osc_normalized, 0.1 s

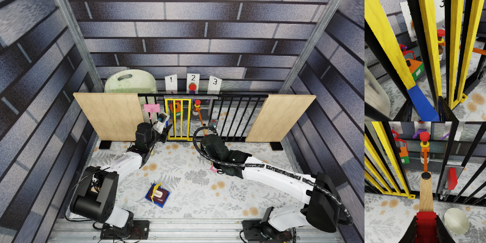R 331 -54 215, 87 11 -47, 12 -99 -1, 23. L 424 134 204, 84 -51 -20, -54 -82 -18, 34. Camera -128 70 886, 64 -1 -77, 0 -100 1

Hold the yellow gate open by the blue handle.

[-0.004, -0.001, -0.004, 0.000, 0.000, 0.000, 1.00, 0.000, 0.000, 0.000, 0.000, 0.000, 0.000, 0.31]
